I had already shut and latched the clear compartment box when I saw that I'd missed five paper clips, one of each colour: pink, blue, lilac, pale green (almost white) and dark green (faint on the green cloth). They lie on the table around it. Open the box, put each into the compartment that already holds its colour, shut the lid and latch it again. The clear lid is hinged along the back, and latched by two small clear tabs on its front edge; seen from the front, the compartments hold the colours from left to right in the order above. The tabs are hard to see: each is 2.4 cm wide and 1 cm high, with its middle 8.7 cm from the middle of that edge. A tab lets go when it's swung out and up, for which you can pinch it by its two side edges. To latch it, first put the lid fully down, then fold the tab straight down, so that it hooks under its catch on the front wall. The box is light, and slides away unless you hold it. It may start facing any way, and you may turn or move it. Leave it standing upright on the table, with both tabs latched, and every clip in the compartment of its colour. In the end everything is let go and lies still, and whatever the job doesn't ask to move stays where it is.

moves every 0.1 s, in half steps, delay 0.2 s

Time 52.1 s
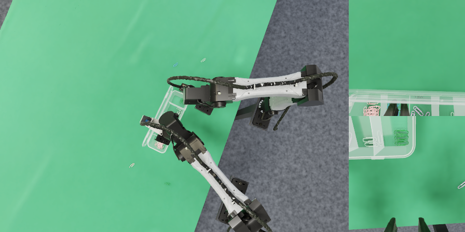C586 R528715283495600503543500590026 L476710261441577525539501592007

R528522530497526497500 L529498482
R555544562496552494500 L559494467
R579560587494574492500 L536468436506482483500
R576562588494582494500 L498430415512462468500
R568560583494584498500 L452410402518446458513
R564562582494586498500 L439418385519438447513
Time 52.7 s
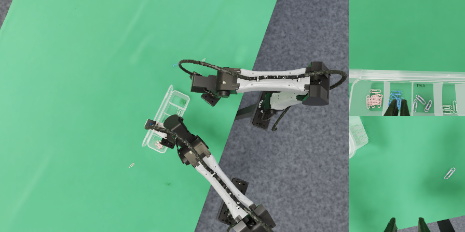C586 R539723293501600502566498575026 L480709256444580523537499593007

R542560558496564501500 L455482386512438437513
R520556536497542503500 L474544393507440427507
R499544515498520506500 L489598404503440425500
R492534510499512504500 L493616412502436429500
R492524506499508502500 L493628418502432435500
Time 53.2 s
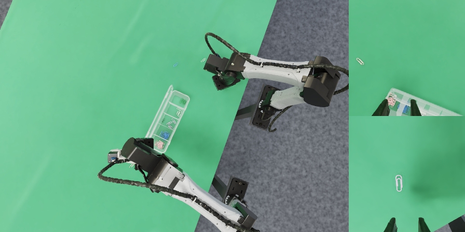C586 R551734306505600499592496540026 L460691239451585518500479598025

R495516503 L487634424502430442500
R498514499 L482640425501426446500
R499512497 L478640426500426448500
R501512496 L491620443498440453500
R503512497495500496500 L509600459497456459500
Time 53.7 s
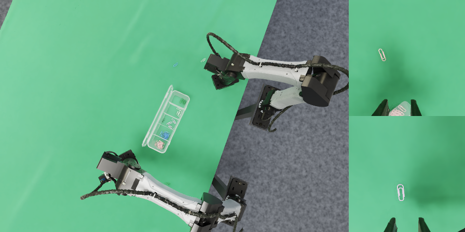C586 R550737307501600500594499535026 L449718222481598505450486585026

R503508497 L528566478497472465500
R501504496 L534542486495480471500
L534522492495488477500
L536514493496492480500
L540510494495494482500
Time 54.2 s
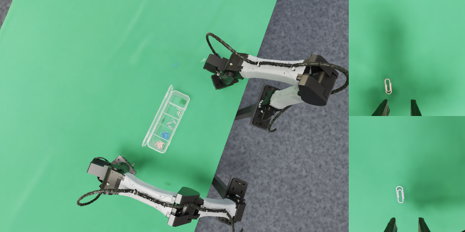C586 R550738307503600498594498534026 L443735216494600503430494571026

L538512493495496482500
L536512493495496484500
L536510493495496484500
L532510493496498486500
L527510494495498488500
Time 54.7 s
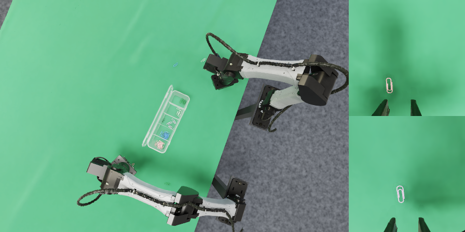C586 R550738307503600498594498534026 L444735215496600503429495570026

L518510495497500491500
L511508497498500493500
L505506497
hold
L495494503
